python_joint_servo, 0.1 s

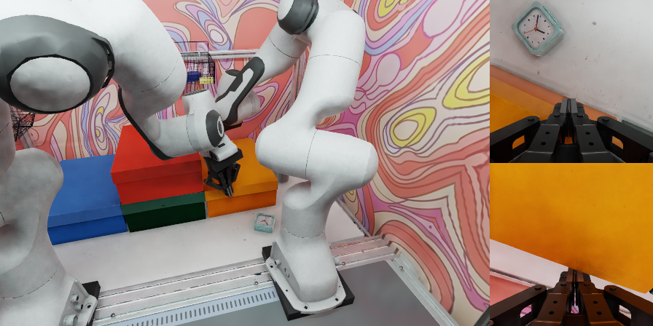R joints -39 31 46 -129 -36 168 138, 599 -165 123, 31 25 -92, -50 86 7, 1. L joints 49 -29 -112 -136 -65 142 99, 236 -158 117, -5 -22 -97, -37 91 -19, 1. Camera -460 -37 644, 83 -21 -52, -25 -97 0
right.servo_j([-0.686, 0.537, 0.809, -2.251, -0.622, 2.928, 2.417])
right.gripper.move(0.001)
left.servo_j([0.848, -0.513, -1.961, -2.380, -1.130, 2.471, 1.733])
left.gripper.move(0.001)

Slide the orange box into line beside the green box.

right.servo_j([-0.679, 0.493, 0.786, -2.303, -0.631, 2.933, 2.450])
right.gripper.move(0.000)
left.servo_j([0.822, -0.520, -1.927, -2.400, -1.107, 2.513, 1.730])
left.gripper.move(0.000)
